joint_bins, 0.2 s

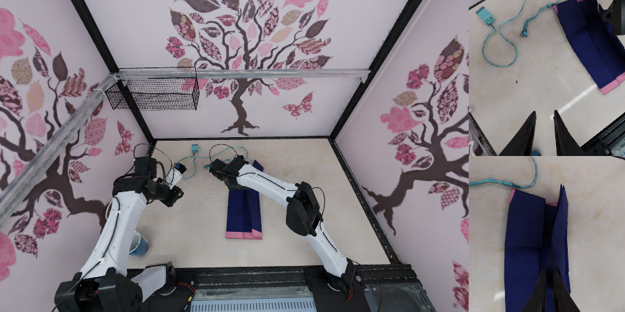R joints 51 136 125 -76 33 56, 369 6 97, 45 -31 -84, -16 -95 27, 12. L joints 7 71 63 -59 20 38, 281 279 173, 40 -29 -87, -58 -82 1, 29. Camera -55 59 799, 64 -1 -77, -2 -100 -1

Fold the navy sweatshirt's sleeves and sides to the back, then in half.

131 162 159 110 137 135 24 128 128 128 128 128 128 77
